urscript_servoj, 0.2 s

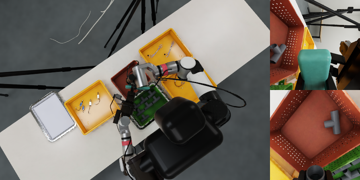R joints -84 -35 58 -89 -63 84 20, 394 -20 178, 10 8 -99, -64 -76 -13, 22. L joints -12 23 -18 -103 90 25 79, 362 20 174, 75 -63 -17, 13 -12 98, 28. Camera 244 81 1271, 9 -6 -99, -58 -81 0
servoj([-1.4620, -0.6092, 1.0114, -1.5554, -1.1044, 1.4671, 0.3430]) # right
rq_move(121) # right
servoj([-0.2154, 0.3975, -0.3164, -1.7928, 1.5738, 0.4285, 1.3841]) # left
rq_move(87) # left

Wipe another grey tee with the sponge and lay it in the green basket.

rq_move(255) # right
servoj([-0.1889, 0.3730, -0.3676, -1.8262, 1.5001, 0.3924, 1.3442]) # left
rq_move(255) # left
